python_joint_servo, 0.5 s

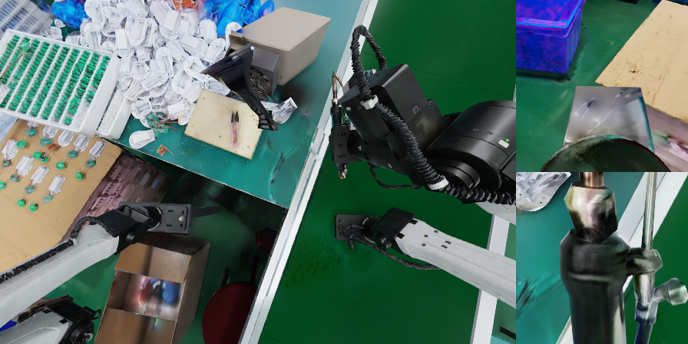R joints 45 65 57 -61 15 33, 202 -165 161, 42 7 -90, 17 -99 0, 32. L joints 158 116 33 42 58 34, -270 575 15, -5 94 -34, 100 7 3, 56. Camera 51 0 552, 17 3 -99, 5 -100 -2
right.servo_j([0.793, 1.135, 0.991, -1.059, 0.258, 0.572])
right.gripper.move(0.032)
left.servo_j([2.750, 2.025, 0.582, 0.735, 1.014, 0.591])
left.gripper.move(0.056)

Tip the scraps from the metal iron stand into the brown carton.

right.gripper.move(0.000)
left.servo_j([2.864, 2.330, 0.836, 0.539, 1.214, 0.778])
left.gripper.move(0.015)
